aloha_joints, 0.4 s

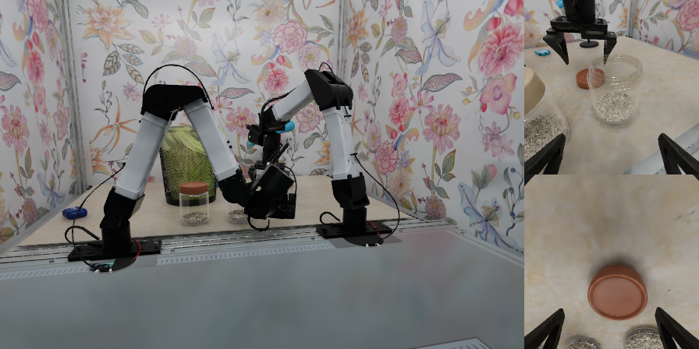R joints 28 104 75 -54 0 48, 315 -135 61, 11 6 -99, -33 -94 -9, 95. L joints -99 114 48 29 -69 -35, 94 -102 68, 87 -43 -23, -44 -90 -2, 94. Camera -796 123 331, 96 -20 -19, -21 -98 0
[-1.730, 1.985, 0.831, 0.505, -1.203, -0.605, 0.99, 0.491, 1.817, 1.308, -0.936, 0.002, 0.841, 1.00]

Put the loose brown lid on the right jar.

[-1.730, 1.985, 0.831, 0.506, -1.203, -0.605, 1.00, 0.493, 1.913, 1.307, -0.936, -0.001, 0.853, 1.00]
